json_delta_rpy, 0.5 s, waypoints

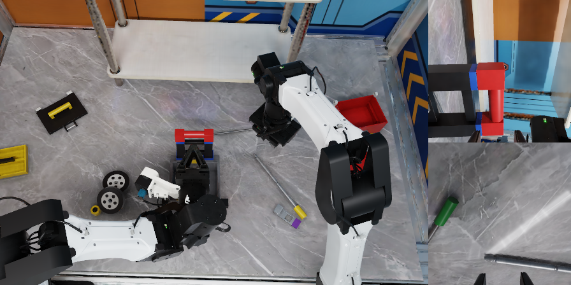R 366 -187 67, -3 -4 -100, -67 -74 5, 29. L 287 -6 149, 99 3 -14, 14 0 99, 28. Camera -43 -40 890, 43 -1 -90, 2 -100 2

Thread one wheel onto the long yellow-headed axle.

{"right": {"position": {"x": -55.1, "y": -16.8, "z": 33.2}, "rotation": {"roll": 2.1, "pitch": -0.5, "yaw": 39.6}, "grip": 0.32}, "left": {"position": {"x": 0.0, "y": 0.0, "z": 0.1}}}
